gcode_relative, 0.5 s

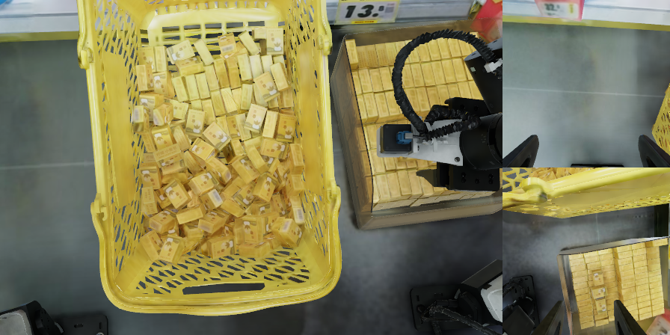R 182 -216 296, 21 35 -91, 98 -10 19, 47. L 276 395 294, 45 0 -89, 2 -100 0, 94. Camera -19 18 985, 28 -2 -96, -8 -100 0

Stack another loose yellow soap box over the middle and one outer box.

T1 G91 G1 X-19.1 Y98.3 Z56.0 A8.5 B-3.9 C-8.9 S48.1
